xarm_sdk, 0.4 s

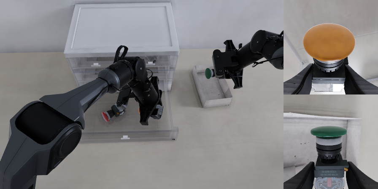R 508 -266 104, 36 17 -92, 92 9 38, 38. L 363 -26 80, -4 -36 -93, 97 -25 6, 36. Camera 12 32 697, 56 -1 -83, -2 -100 0
right.set_servo_cartesian([507.9, -266.3, 103.6, 157.8, -7.2, 98.8])
right.set_gripper_position(332)
left.set_servo_cartesian([362.7, -25.9, 80.5, 176.5, 21.0, 74.1])
left.set_gripper_position(310)

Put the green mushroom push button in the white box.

right.set_servo_cartesian([559.7, -258.2, 85.8, 156.0, -6.6, 98.6])
right.set_gripper_position(288)
left.set_servo_cartesian([363.3, -25.6, 43.1, 180.2, 20.1, 75.5])
left.set_gripper_position(252)
